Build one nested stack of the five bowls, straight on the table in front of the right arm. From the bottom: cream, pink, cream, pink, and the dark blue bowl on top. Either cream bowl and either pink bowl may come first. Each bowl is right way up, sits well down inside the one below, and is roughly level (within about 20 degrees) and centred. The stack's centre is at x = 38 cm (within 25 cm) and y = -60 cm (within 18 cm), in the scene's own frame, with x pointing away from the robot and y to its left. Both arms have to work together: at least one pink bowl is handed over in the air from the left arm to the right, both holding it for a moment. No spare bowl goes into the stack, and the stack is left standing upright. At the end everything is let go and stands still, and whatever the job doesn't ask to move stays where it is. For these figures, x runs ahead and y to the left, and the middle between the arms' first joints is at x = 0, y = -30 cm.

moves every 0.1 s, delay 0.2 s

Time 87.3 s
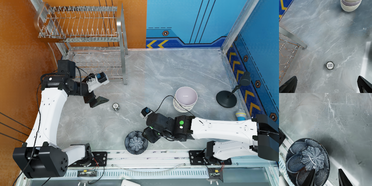C559 R503692311449583520572529563036 L457659349562571532534513407094

R492528500
R492520502503502502500
R491512504503502502500
R492506504503502502500
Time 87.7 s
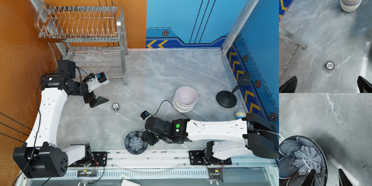C559 R503700310450584520572528563036 L457659349562571532534513407094

R495503503
R498503503502501500464
R500504503501501499464
R501504503501501499485
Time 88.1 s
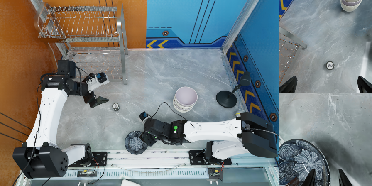C559 R501701310448583521572530563026 L457659349562571532534513407094

R501504502501501499494
R501504502501501499494
R501504502501501499494
R498496503
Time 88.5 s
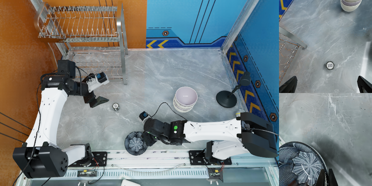C559 R500701310447582521572530563007 L457659349562571532534513407094

R496488504
R498470505
R499452507
R510435516501502501494
R522426523502503503494
R540435531501504502494
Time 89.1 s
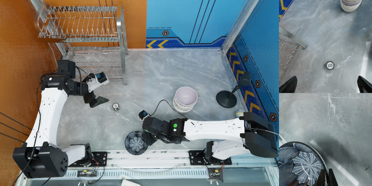C559 R501696310451584521573528562007 L457659349562571532534513407094

R550448531500502499494
R557463532499501497494
R557469531498499498494
R556470530499497500494
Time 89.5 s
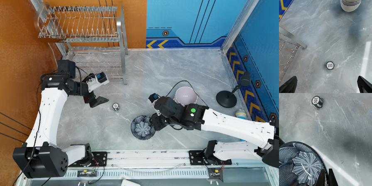C559 R513677323450582527578529556007 L457659349562571532534513407094

R553468529500495501494
R550465528500494502494
R547465528501493503494
R546467528500492503494
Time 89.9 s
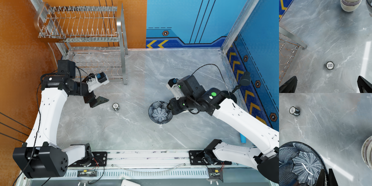C559 R534671338456585530584527547007 L457659349562571532534513407094

R545471527499492503494
R543473526499492503494
R541474525499492504494
R533482520500492504494
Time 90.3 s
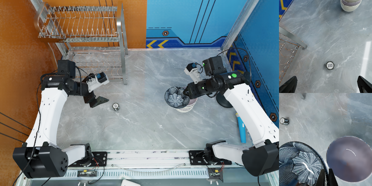C559 R553663352458585532586526543007 L457659349562571532534513407094

R526490515499492505494
R511500504499492505494
R499504498500493506494
R491502494501494506494
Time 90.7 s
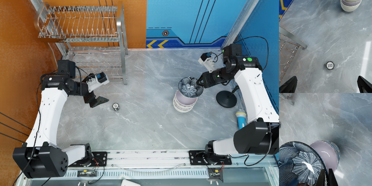C559 R568660362459586532587526543007 L457659349562571532534513407094

R491502494500496506494
R491495496501497505494
R492491498502497505494
R492491497502497505494
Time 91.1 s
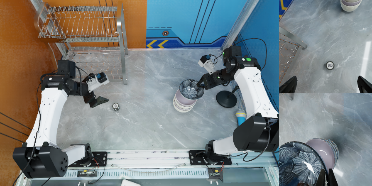C559 R569664362458586529585527545007 L457659349562571532534513407094

R492491497502497505494
R492491497502498506494
R492491497501498506494
R492491496501498506494
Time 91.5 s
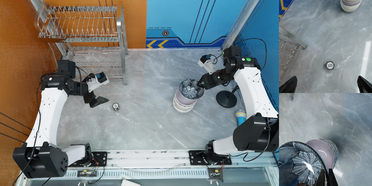C559 R569664362458586529585526546007 L457659349562571532534513407094

R492491496501498506494
R492491496501498505494
R492491496501498505494
R492491496501498505494
R492491496501498505494
R492491496501498505494
R493492496501498505494
R494492496501498504494
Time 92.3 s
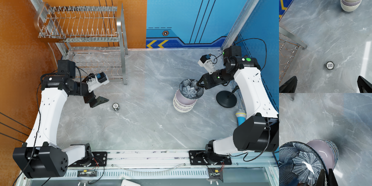C559 R569664362457585529585527546007 L457659349562571532534513407094

R494492496501499504494
R494493496501499504494
R495493496501499504494
R495493496501499504494
R495493496501499504494
R494493496501499504494
R494493496501499504494
R495494496500499503494
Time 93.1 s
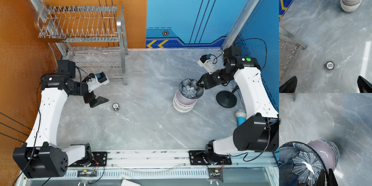C559 R568663362456585529584528547007 L457659349562571532534513407094

R496495497
R497496497
R497496497
R497496497
R497496497
R497496497
R497496497
R497496497
R498496498
